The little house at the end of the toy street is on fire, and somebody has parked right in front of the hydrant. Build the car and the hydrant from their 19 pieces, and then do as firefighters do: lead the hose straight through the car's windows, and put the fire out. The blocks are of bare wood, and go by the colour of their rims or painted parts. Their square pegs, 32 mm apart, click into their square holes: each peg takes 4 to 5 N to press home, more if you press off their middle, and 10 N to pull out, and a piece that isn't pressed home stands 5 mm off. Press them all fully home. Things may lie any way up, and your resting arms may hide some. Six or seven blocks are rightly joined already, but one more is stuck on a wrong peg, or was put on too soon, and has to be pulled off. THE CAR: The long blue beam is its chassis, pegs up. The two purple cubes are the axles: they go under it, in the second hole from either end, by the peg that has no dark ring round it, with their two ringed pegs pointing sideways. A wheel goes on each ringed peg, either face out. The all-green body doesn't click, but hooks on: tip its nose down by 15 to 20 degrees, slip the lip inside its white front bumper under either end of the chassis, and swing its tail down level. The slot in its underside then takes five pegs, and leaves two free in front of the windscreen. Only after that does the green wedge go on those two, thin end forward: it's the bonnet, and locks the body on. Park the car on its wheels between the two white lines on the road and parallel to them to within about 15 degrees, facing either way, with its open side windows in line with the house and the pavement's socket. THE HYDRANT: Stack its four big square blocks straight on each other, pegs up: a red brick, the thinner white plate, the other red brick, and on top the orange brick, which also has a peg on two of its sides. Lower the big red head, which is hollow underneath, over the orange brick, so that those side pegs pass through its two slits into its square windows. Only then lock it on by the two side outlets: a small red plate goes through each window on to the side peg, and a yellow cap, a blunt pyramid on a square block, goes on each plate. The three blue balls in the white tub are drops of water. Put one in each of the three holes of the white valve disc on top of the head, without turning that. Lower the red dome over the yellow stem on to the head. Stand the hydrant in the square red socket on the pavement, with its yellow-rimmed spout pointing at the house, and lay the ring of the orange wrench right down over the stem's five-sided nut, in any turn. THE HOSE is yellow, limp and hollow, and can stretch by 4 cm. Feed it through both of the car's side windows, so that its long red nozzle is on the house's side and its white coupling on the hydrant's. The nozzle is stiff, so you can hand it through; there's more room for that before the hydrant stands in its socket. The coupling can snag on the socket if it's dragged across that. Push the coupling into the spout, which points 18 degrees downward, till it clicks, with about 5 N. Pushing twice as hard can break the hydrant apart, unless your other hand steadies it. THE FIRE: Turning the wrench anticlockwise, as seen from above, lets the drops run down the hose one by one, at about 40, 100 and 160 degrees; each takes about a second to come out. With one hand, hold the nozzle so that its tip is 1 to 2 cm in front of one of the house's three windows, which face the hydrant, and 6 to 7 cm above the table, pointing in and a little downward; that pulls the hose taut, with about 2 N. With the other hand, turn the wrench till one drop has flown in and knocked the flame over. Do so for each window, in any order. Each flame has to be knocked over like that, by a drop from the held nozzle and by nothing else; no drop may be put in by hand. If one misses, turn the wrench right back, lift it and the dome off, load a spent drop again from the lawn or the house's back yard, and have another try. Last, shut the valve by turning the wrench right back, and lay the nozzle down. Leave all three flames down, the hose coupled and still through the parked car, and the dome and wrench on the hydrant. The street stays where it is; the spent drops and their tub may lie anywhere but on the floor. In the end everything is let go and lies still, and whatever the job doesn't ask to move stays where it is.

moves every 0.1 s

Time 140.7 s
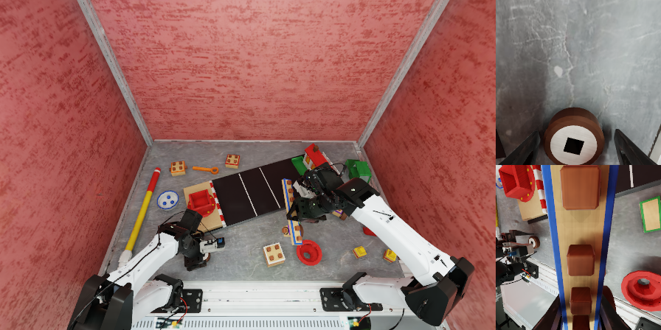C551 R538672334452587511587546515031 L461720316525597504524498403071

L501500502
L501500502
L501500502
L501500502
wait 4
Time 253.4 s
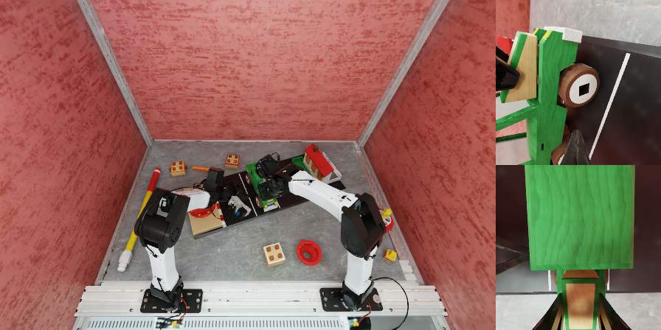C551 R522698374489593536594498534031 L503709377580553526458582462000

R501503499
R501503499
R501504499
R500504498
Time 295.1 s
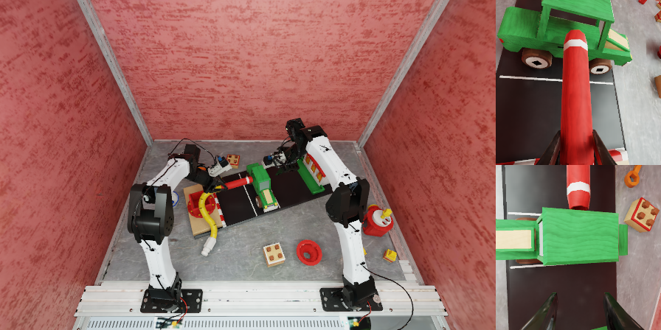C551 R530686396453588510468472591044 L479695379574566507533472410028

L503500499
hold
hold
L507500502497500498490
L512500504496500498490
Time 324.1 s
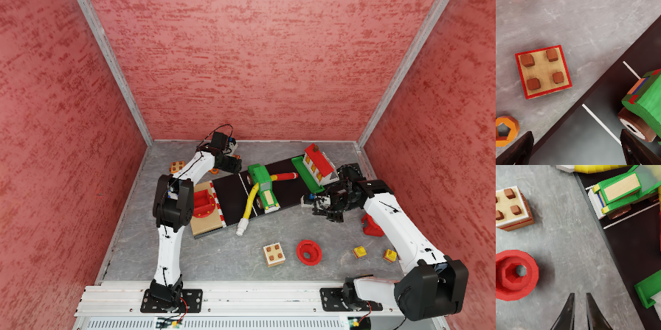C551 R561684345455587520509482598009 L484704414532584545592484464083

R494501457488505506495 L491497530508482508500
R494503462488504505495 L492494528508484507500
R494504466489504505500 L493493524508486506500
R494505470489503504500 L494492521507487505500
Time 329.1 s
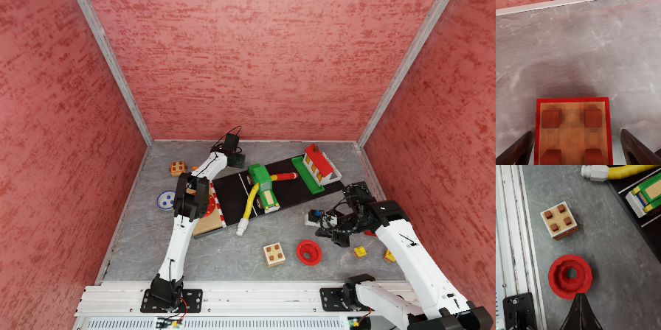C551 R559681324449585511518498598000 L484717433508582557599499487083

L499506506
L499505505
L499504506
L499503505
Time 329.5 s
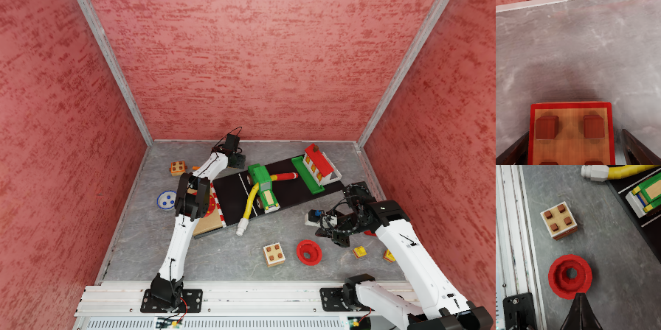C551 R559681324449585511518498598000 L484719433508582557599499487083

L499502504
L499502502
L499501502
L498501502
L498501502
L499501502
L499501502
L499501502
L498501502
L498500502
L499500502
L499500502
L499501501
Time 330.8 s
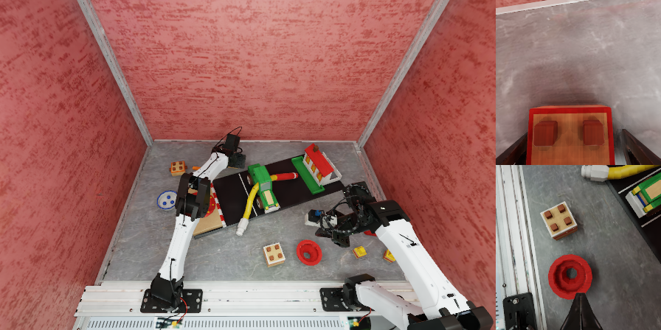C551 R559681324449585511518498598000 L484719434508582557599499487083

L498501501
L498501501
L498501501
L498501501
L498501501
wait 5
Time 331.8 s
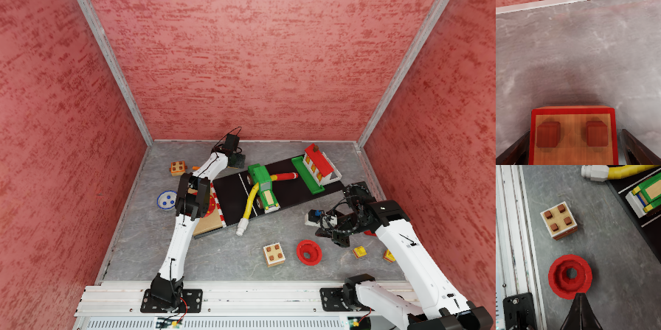C551 R559681324449585511518498598000 L484719435508582557599499487083

L501500500500500500460
L501500499500500500460
L501500499500500500460
L501500499500501500460
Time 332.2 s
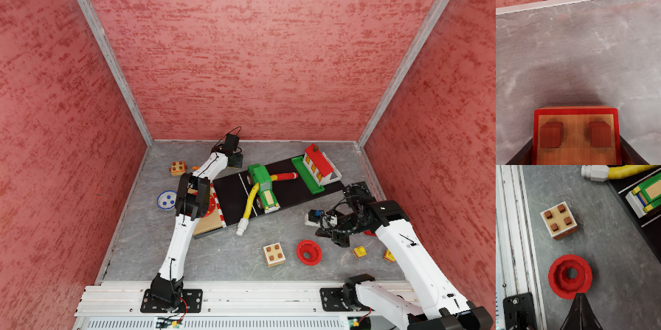C551 R559681324449585511518498598000 L483719435507582557599500488063

L502500499500501500460
L502500499500501500460
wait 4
R502510502501500504500 L501487499
R504521503502501508500 L501474499500502500490
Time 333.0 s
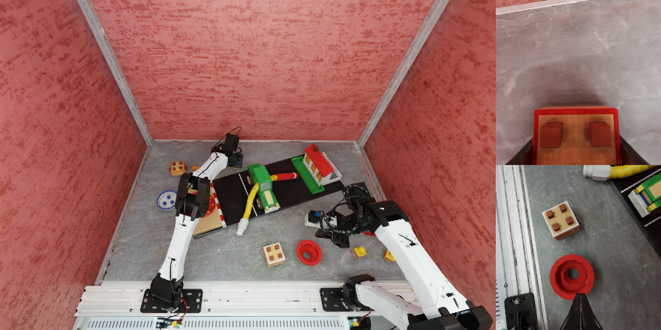C551 R560684323448585509519501598000 L484719435508582557599500487063

R505526505503502510500 L502464488500506500490
R503520509507501511500 L504458477500509500490
R500511512510499511500 L503461471500510501490
R499508512510498510500 L505453467502511500490
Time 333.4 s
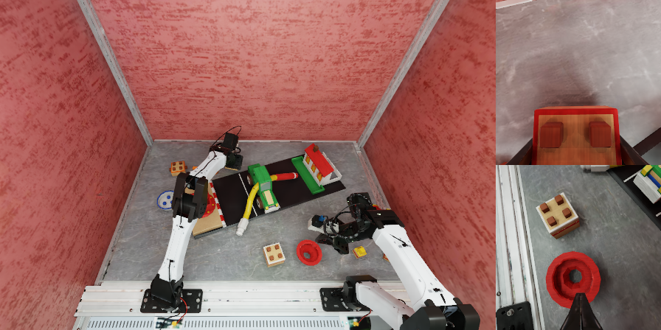C551 R562693323441580510523504597000 L483715428511584553598500480063

R499507511509498509500 L508449465504512499490
R500508510509498508500 L509451461505513498490
R500508509507499507500 L512452461505514498490
R500507509507499506500 L514454461506514498490
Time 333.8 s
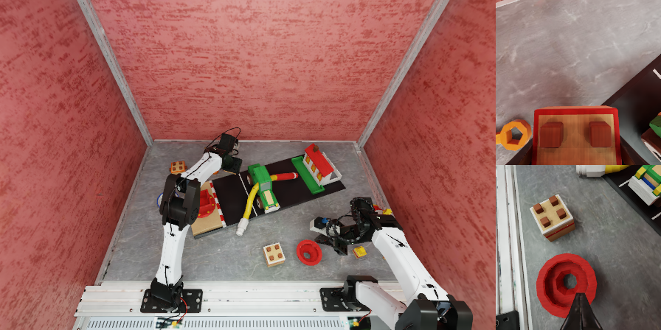C551 R562697325436575514523502597000 L484706416517585550595500469063

R500506509506499506500 L514456461506514498490
R500503508506499505500 L510465473505511498490
R500500506505499503500 L510465473505511498490
R500497505505499502500 L510467469504511498490
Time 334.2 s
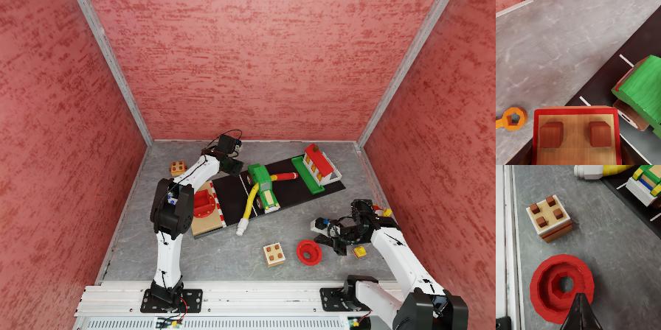C551 R562698326433573515523501597000 L487699407523583550591500459063

R500497504504499501500 L509467458502512499490
R500497504503499501500 L510468467503510498490
R500497503503499501500 L511469465503511498490
R500497503503499501500 L512475461502511499490
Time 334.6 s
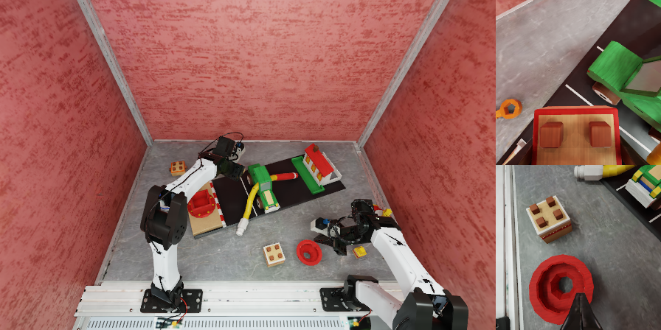C551 R562698326433572515523500597000 L489693398528582549587500450063

R500497503503500501500 L513479452501513499490
R500498503 L511480463501510499490
R500498503 L512481463501510498490
R500498503 L514485461501510499490
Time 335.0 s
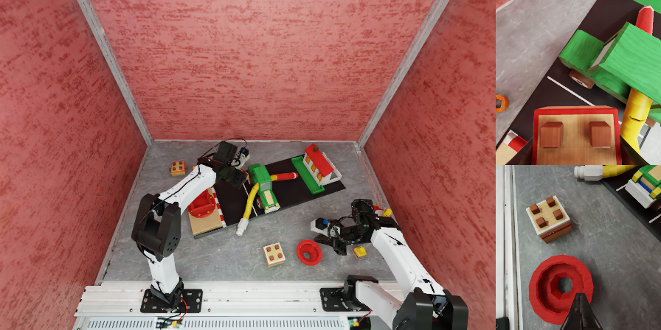C551 R562698326433572516523500597000 L493690387533582546581500441063

R500497503 L516489452500512499490
R500497503 L514488463501510499490
R500498503 L515488464501510498490
R500498503 L516491463501510498490
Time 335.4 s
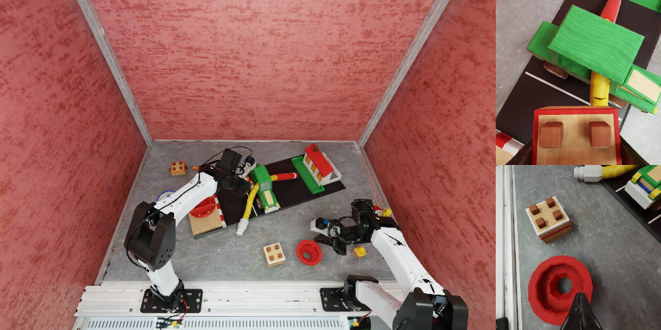C551 R562698326433572516523500597000 L498689378537583542575500434063

R501498502 L518495455501511499490
R501498502 L516492465502509498490
R501498502 L517490467503509497490
R500498501 L518491467503510497490
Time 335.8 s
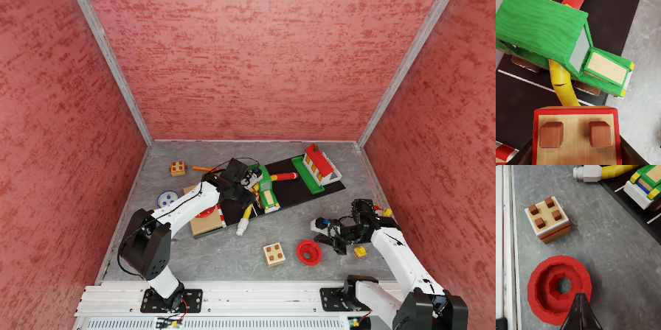C551 R562698326433572516523499597000 L503691365541584536567499426063

R500498501 L519493461502511497490
R500498501 L516492469502509497490
R500498501 L515491469503509497490
R500498501 L517492466503509497490
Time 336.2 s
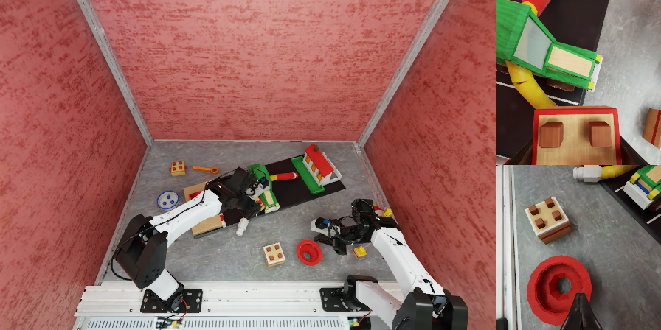C551 R562698326432572516523499597000 L508691357544584532560499420063

R500498501 L518494460502510497490
L515493469502508497490
L513493471502507497490
L514494469502508497490
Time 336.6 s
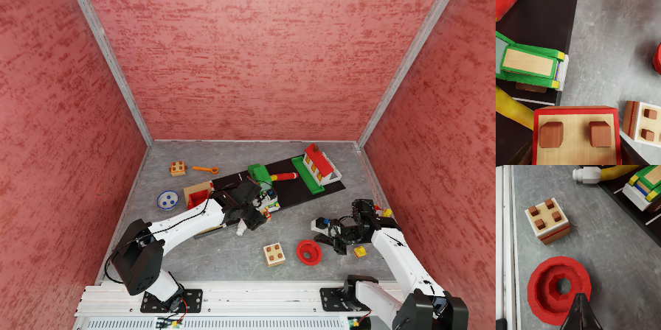C551 R562698326432571517523499597000 L514693345548583527550499413063

L516495464502509497490
L519494459502510497490
L518494461502509497490
L513493470502506497490
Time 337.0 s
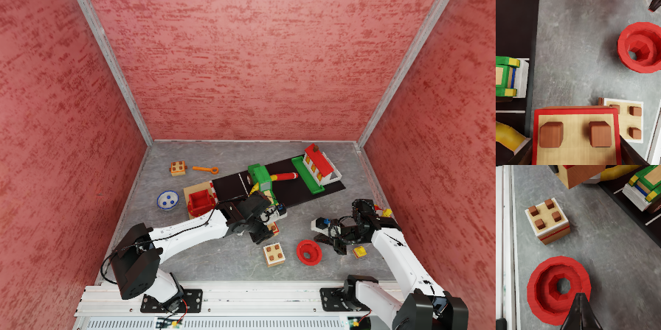C551 R562698326432571517523498597000 L521694333551583520538499407063

L511494473502505497490
L510495476502504497490
L509495478501503497490
L507497480501503497490
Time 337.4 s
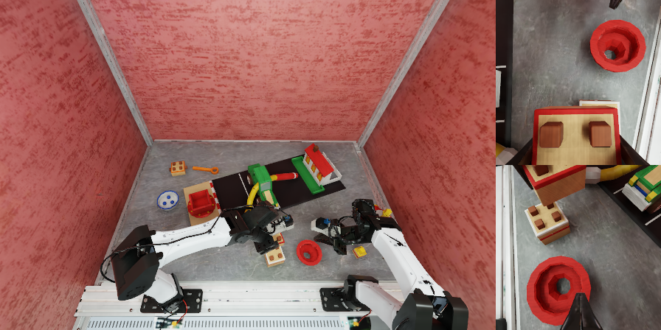C551 R562698326432571517523498597000 L525695325553583517531499405063

L505499485501501497490
L503501488501501497490
L503500490501500497490
L502497494501499497490
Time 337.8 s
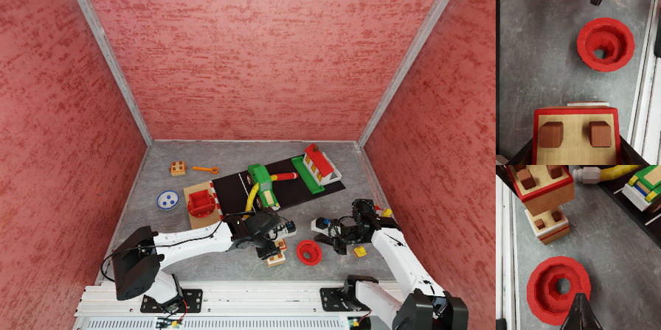C551 R562698326432571517523498597000 L527696321554583515528499404063

L501498495501499497490
L500501496
L499504496
L499504496
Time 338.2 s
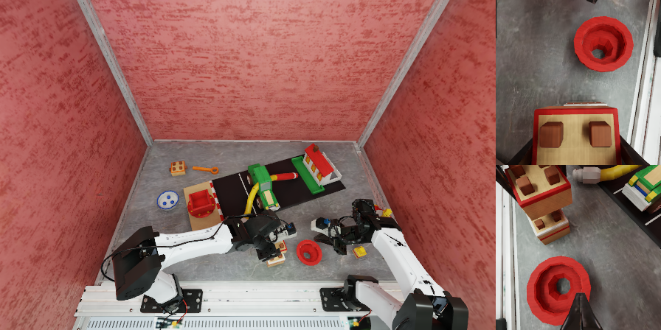C551 R562698326432571517523498597000 L527698320554582515528499404063

L500502497
L500500497
L500499497
L499499498
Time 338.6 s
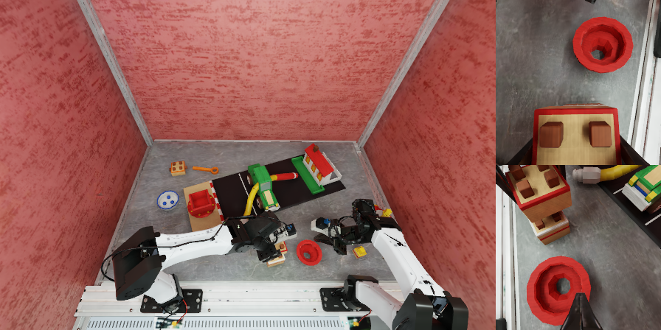C551 R562698326432571517523498597000 L528698320555582516528499404063

L498499498
L498499498
L498499498
L498499498
L498499498
L498499498
L498499498
L498499498
L498498498
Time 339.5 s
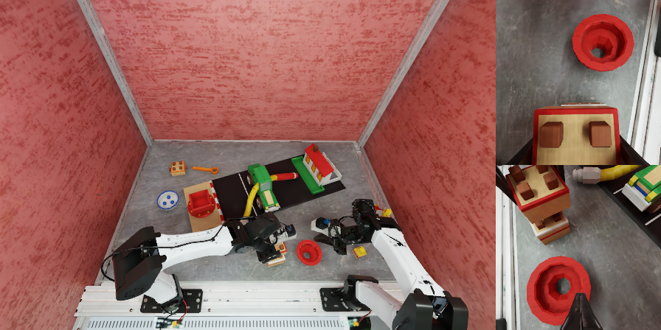C551 R562698326432571517523498597000 L527699320555582516529499404063

L499496499
L500495500
L500494500
L500494500
L500494500
L500494500
L500494500
L500495500
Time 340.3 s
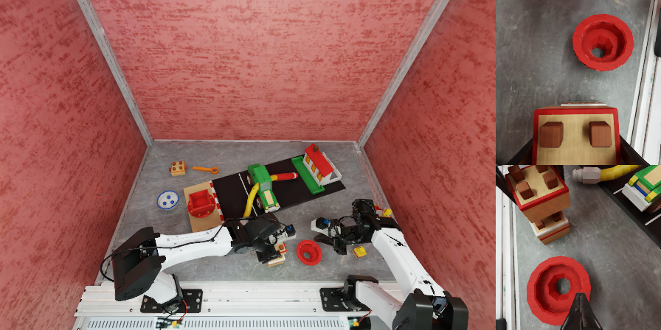C551 R562698326432571517523498597000 L527699320555582516529499404063

L500497500
hold
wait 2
L500501499
L500502499
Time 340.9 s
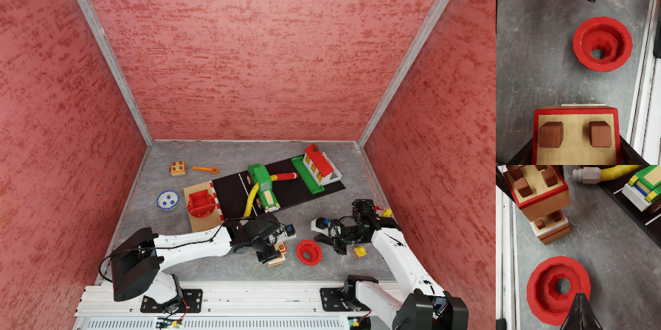C551 R562698326432571517523498597000 L527698320556582516529499404063

L500503497
L501504497
L502506496
L502507497
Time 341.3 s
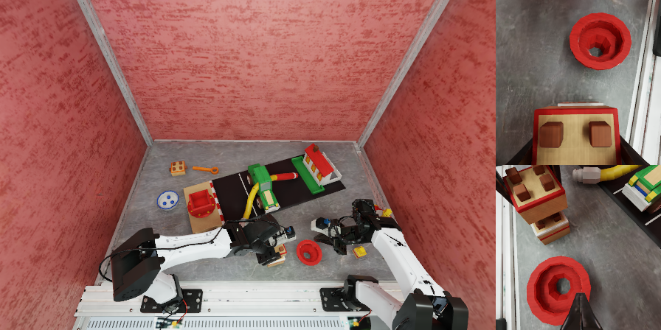C551 R562698326432571517523498597000 L527700318555582516529499404063

L502506499
L502506499
L503506500
L502507499
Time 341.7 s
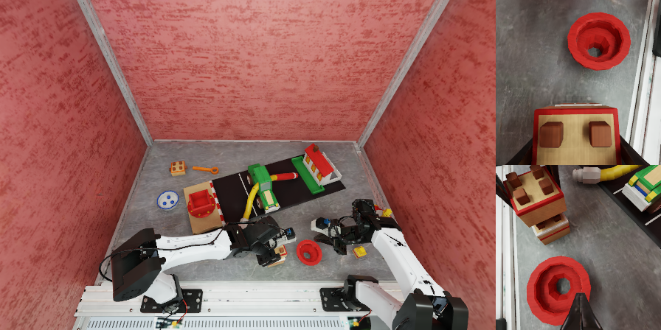C551 R562698326432571517523498597000 L528701318556581517529500404063

L501508499
L501507500
L501506500
L501506500
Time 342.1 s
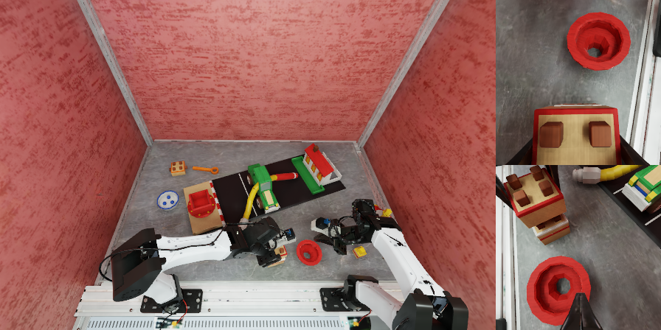C551 R562698326432571517523498597000 L528701318557581517529500404063

L501506500
L500506500
L500506500
L500506500
L500506500
L500506500
L500506500
L500506500
L500505500
L500503500
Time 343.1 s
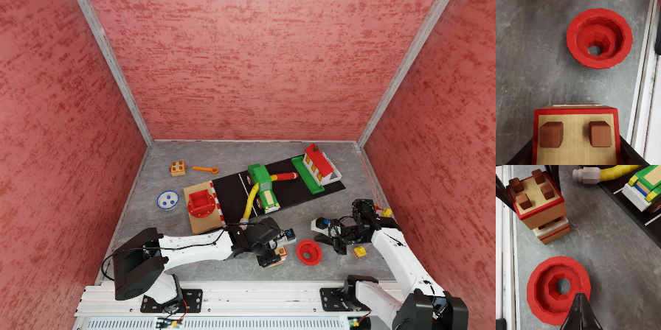C551 R562698326432571517523498597000 L528703318556581517529499404063

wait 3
L500501500
L501502500
L500503500
L500504500
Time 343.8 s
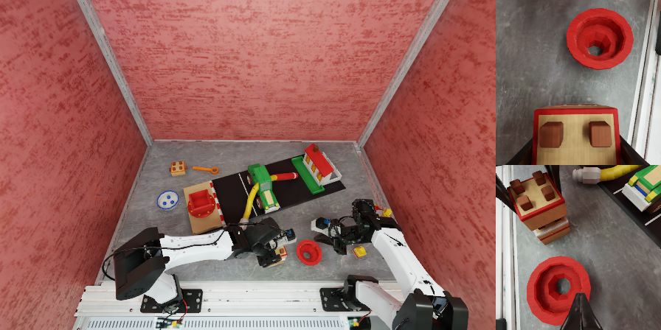C551 R562698326432571517523498597000 L528703318556581517529499404063

L499504499
L500504500
L500503500
L500503500
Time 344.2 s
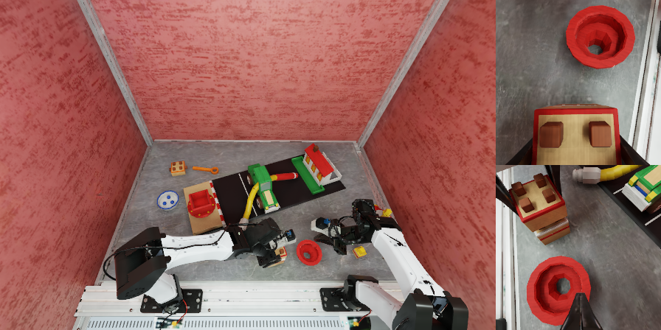C551 R562698326432571517523498597000 L528704318556581517529499404063

L499503500
L499503499
L499504499
L499504499
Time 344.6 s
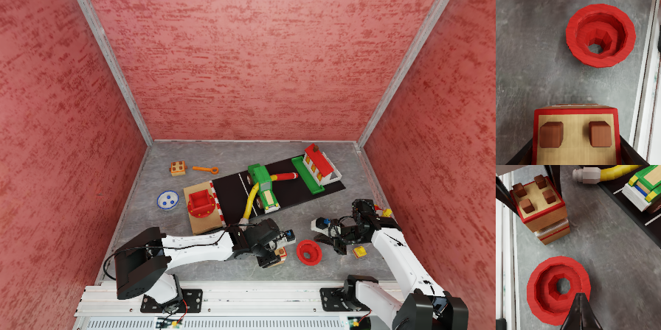C551 R562698326432571517523498597000 L528704318556581517529500404063

L499505499
L499505499
L498506499
L498506499
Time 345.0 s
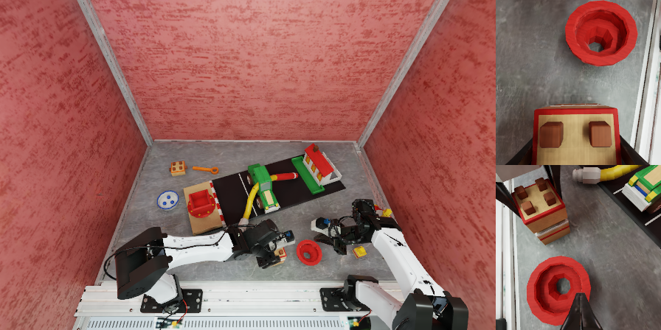C551 R562698326432571517523498597000 L528706318556581517529500404063

L499503500
L501500500
hold
hold
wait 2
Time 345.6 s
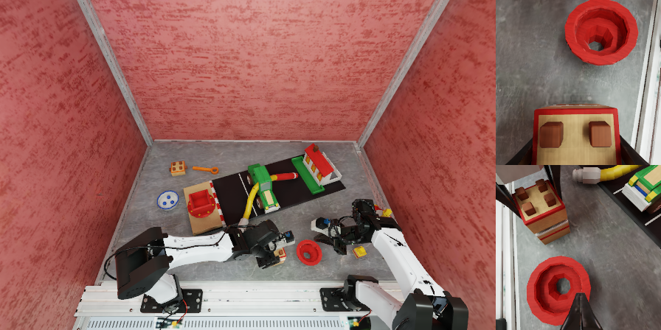C551 R562698326432571517523498597000 L528706318556581517529500404063

L501500500500500501520
L501500500500500501520
L501500500500500501518
L500498501
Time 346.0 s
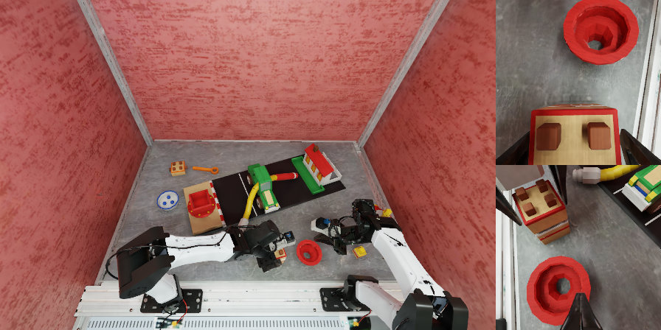C551 R562698326432571517523498597000 L528707317556582516529500404082

L500497501
L500497501
L499498501
L499498500
L499498500
L499498500
L499498500
L499498500
L500498500
L500498500
L500498501
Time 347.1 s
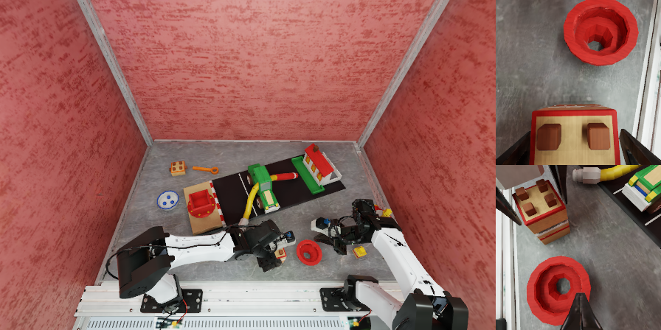C551 R562698326432571517523498597000 L528706317555582516529500404082

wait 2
L492488498
L484477496500499500500
L474461493499493500500
L468449492498488499500
